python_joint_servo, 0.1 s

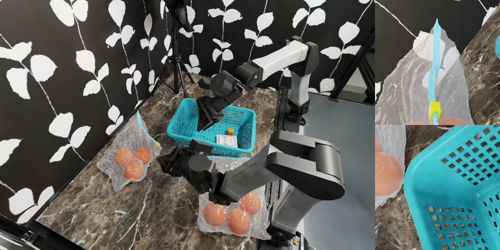R joints 51 116 103 -36 17 69, 345 108 151, 62 31 -72, -21 -82 -54, 38. L joints 2 93 26 59 27 47, 420 276 108, 90 -42 -12, -38 -63 -68, 39. Camera 169 593 677, 31 -64 -70, -90 -45 0
right.servo_j([0.894, 2.020, 1.792, -0.621, 0.291, 1.200])
right.gripper.move(0.038)
left.servo_j([0.042, 1.623, 0.454, 1.038, 0.473, 0.813])
left.gripper.move(0.039)

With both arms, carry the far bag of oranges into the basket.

right.servo_j([0.894, 2.024, 1.826, -0.622, 0.293, 1.198])
right.gripper.move(0.037)
left.servo_j([0.041, 1.624, 0.462, 1.040, 0.471, 0.813])
